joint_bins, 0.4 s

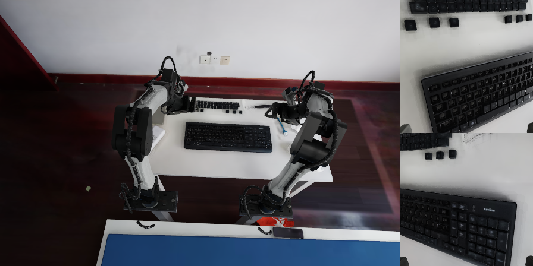R joints -22 103 76 -56 -33 -19, 363 -282 155, 32 46 -83, 7 -89 -46, 94. L joints -8 101 73 -42 25 -8, 380 106 150, 25 -46 -85, -14 -89 44, 94. Camera -198 30 952, 50 2 -87, 5 -100 1

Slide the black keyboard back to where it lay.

128 128 128 127 128 127 255 128 129 130 125 128 129 255
